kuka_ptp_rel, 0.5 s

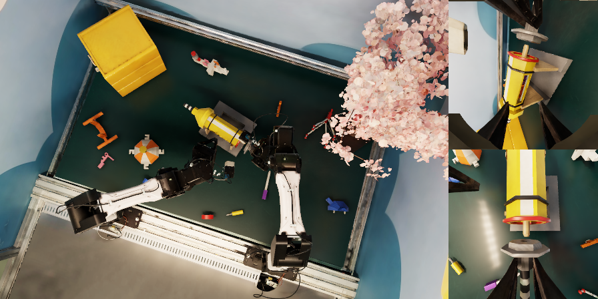R joints 17 104 85 -53 -25 -53, 365 -118 129, 13 49 -86, 96 -27 -1, 22. L joints -51 90 56 -4 -28 54, 331 19 152, 80 -24 -55, -58 -9 -81, 50. Camera 173 -67 1404, 12 4 -99, 30 -95 0

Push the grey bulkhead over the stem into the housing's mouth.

R: PTP_REL {A1 -0.01, A2 0.05, A3 0.07, A4 0.02, A5 -0.01, A6 -0.02}
R: GRIP(0.0)
L: GRIP(49.7)
